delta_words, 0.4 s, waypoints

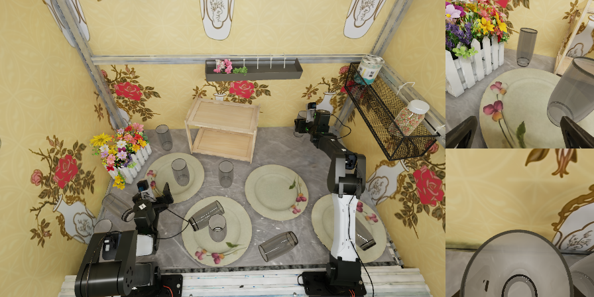R 396 787 831, -9 42 90, 100 3 9, 65. L -278 783 447, -12 22 97, 98 -14 15, 91. Camera 887, -1 77 64, 100 1 0

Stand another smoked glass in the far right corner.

R right 7 down 7 away 9 tipaway 3 cw 4 tipright 1 close 41 L right 0
